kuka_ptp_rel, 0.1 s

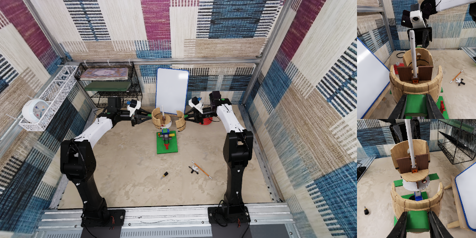R joints 4 123 114 -61 -71 -65, 448 -117 226, 4 95 -31, 99 -7 -8, 26. L joints -7 112 91 -16 75 41, 439 89 253, 8 -99 -15, -100 -7 -7, 26. Camera -107 -65 902, 62 -1 -78, -2 -100 -1

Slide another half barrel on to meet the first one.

R: PTP_REL {A1 0.57, A2 1.27, A3 2.09, A4 -0.75, A5 -0.50, A6 -0.60}
R: GRIP(0.0)
L: PTP_REL {A1 0.03, A2 0.04, A3 0.00, A4 0.08, A5 0.02, A6 -0.10}
L: GRIP(0.0)
